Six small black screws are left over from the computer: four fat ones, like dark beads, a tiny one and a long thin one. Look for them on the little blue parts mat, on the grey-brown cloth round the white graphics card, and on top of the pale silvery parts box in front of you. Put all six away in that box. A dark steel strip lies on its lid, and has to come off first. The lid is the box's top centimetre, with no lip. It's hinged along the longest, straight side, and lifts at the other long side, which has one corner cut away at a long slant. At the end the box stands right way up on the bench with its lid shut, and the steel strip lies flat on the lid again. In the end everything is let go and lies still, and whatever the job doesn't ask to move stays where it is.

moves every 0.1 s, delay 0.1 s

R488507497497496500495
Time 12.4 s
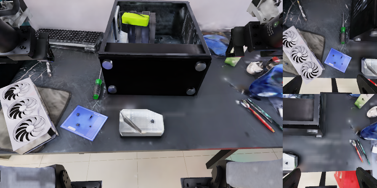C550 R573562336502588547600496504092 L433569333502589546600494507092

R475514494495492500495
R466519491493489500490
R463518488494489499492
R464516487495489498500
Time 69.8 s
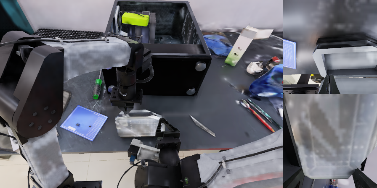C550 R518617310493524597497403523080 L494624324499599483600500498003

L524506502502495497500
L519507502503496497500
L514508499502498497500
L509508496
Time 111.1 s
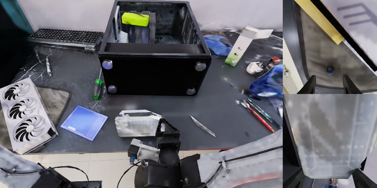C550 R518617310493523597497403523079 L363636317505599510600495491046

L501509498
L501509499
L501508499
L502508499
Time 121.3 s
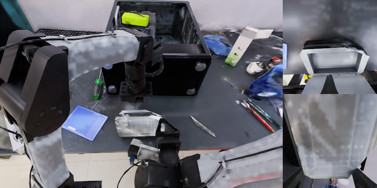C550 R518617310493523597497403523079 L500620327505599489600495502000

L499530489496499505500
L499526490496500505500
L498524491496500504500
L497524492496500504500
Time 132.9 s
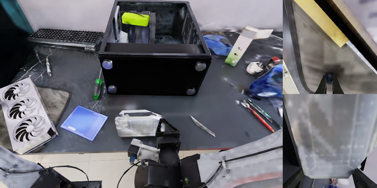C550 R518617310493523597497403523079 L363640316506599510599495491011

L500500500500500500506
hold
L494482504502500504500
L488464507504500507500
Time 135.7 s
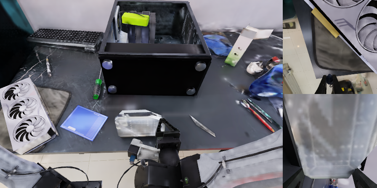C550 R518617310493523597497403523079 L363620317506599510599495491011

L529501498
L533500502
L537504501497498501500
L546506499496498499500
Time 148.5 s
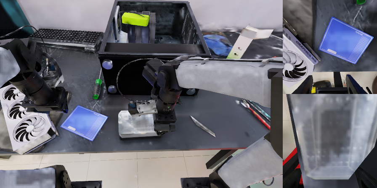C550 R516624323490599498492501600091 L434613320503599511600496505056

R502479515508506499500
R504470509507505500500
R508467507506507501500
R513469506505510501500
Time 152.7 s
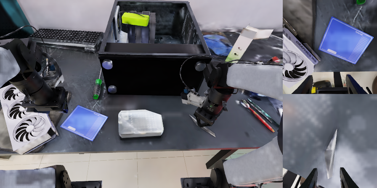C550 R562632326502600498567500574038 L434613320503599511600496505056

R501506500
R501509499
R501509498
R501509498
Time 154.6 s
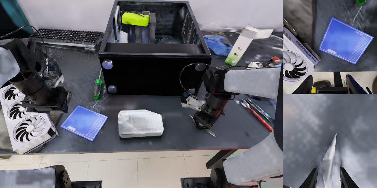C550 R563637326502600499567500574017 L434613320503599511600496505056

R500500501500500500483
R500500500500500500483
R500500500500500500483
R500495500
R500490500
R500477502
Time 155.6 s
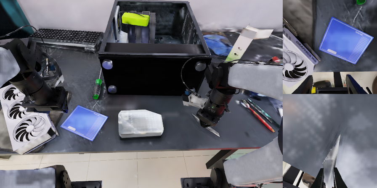C550 R563627323502600494567503574017 L434613320503599511600496505056

R500478513507500500490
R500488509504500500490
R500489508503500500490
R500489508503500500490
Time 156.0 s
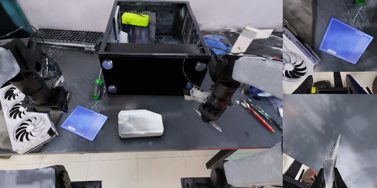C550 R563624324502600496567501574017 L434613320503599511600496505056

R500489509504500500490
R500492507503500500490
R500495503
R500496502
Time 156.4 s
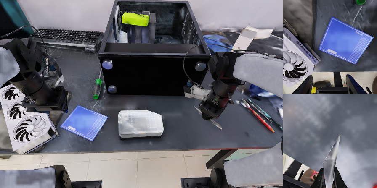C550 R563622326502600498567500574017 L434613320503599511600496505056

R500498501
hold
hold
hold
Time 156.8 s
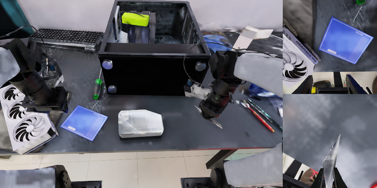C550 R563622326502600499567499574017 L434613320503599511600496505056

R488494499
R476488499
R464486500501499500490
R458487500502498500490
R459491498500499500490
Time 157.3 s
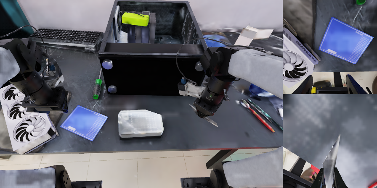C550 R554617326502600499563499577017 L434613320503599511600496505056

R459495498500498500490
R458498498500496500490
R458502497498495500490
R457505497497494499490
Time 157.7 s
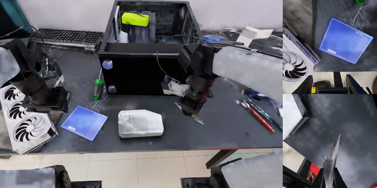C550 R540614326502600502557498582017 L434613320503599511600496505056

R456506496497494499490
R457506495497493499490
R458505496497493499490
R457505496498493499490
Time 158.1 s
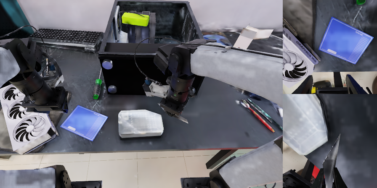C550 R526614326502600501547498588017 L434613320503599511600496505056

R457506495497493499490
R457506494497493498490
R458507495497493498490
R462507494497493498490
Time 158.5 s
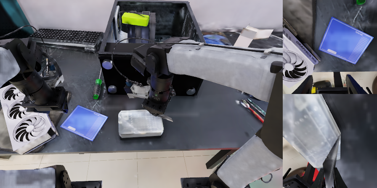C550 R511614325501600501538499593017 L434613320503599511600496505056

R473507495498495498490
R479512495498497498490
R482516495498498498490
R484519495497498498490
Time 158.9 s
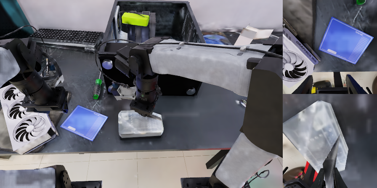C550 R504615324502600500533499595017 L434613320503599511600496505056

R486516496498498499490
R489515497
R492515497
R494518496
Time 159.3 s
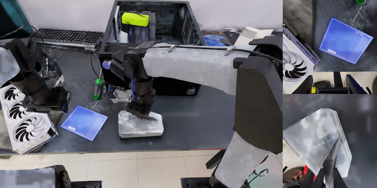C550 R502617325501600501531499595017 L434613320503599511600496505056

R497520494497500498490
R499523492496500497490
R501524490496500496490
R502523489495500495490
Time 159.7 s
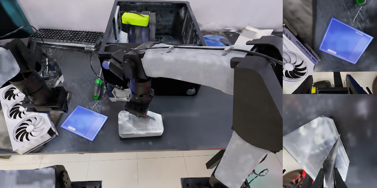C550 R500618326500600503531497595017 L434613320503599511600496505056

R503521488495500495490
R502519489495500496490
R502518489496500496490
R503517489496500496490
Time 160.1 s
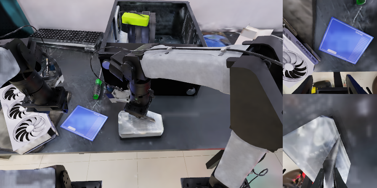C550 R500619326500600502531498595017 L434613320503599511600496505056

R503517489496500496490
R502514491496500497490
R501509495
R500504497
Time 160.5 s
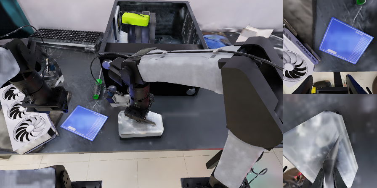C550 R501623324504600499531500595017 L434613320503599511600496505056

R500501498
hold
hold
hold
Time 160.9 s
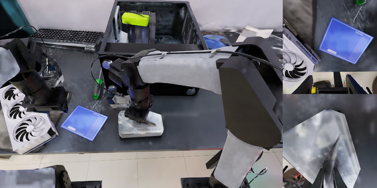C550 R501623324504600498531500595017 L434613320503599511600496505056

R500500500500499500525
R500500500500499500525
R500500500500499500519
hold
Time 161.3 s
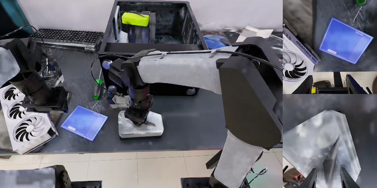C550 R501623324503600498531501595041 L434613320503599511600496505056

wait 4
R497479506503501503500
R495459511505502505500
R499445512506502506500
R502436513508501507500
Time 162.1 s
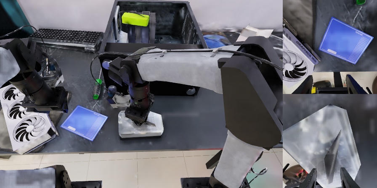C550 R501618323504600497531501595041 L434613320503599511600496505056

R517448509506501506507
R530462509506501505507
R533474507504501503500
R539482501503500501505
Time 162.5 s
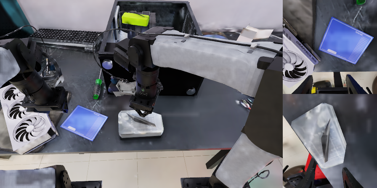C550 R508606325500600501532499595047 L434613320503599511600496505056

R543488498501499500505
R546489498
R543488498501498500506
R537489497501498500506
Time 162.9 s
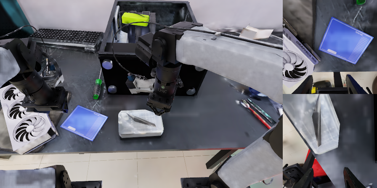C550 R521604324501600500533499594054 L434613320503599511600496505056

R532490497
R527492498
R522492498
R519493497500499500500
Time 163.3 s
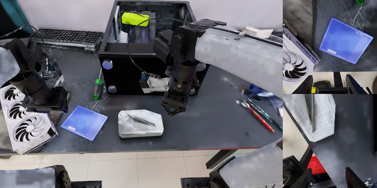C550 R529603324502600500532499595056 L434613320503599511600496505056

R517494496
R515495497
R514495497501500500500
R514495496500500500500
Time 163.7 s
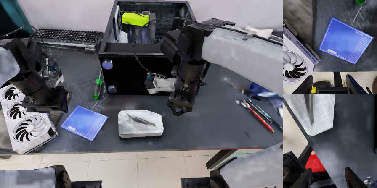C550 R533603323502600499531500595056 L434613320503599511600496505056

R514496496
R513495497
R509495497
R507494498
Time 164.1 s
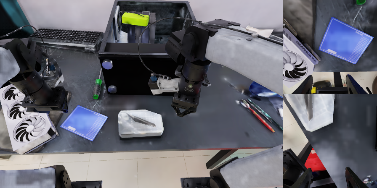C550 R535603323503600498530501595056 L434613320503599511600496505056

R506495498
R506495498
R505495498
R505495498
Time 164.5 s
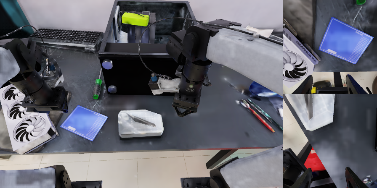C550 R535603323503600498530501595056 L434613320503599511600496505056

R504495498
R503497499
hold
hold
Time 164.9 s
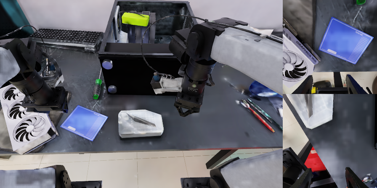C550 R537602322502600499531500595056 L434613320503599511600496505056

hold
hold
hold
hold
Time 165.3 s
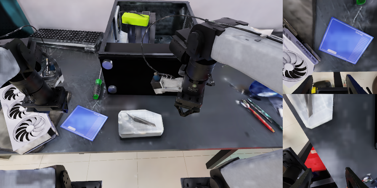C550 R537602322502600499531500595056 L434613320503599511600496505056

hold
hold
hold
hold
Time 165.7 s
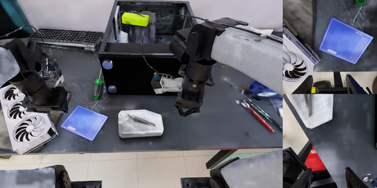C550 R537602322502600499531500595056 L434613320503599511600496505056

hold
hold
hold
hold
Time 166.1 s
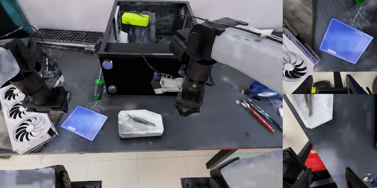C550 R537602322502600499531500595056 L434613320503599511600496505056

done
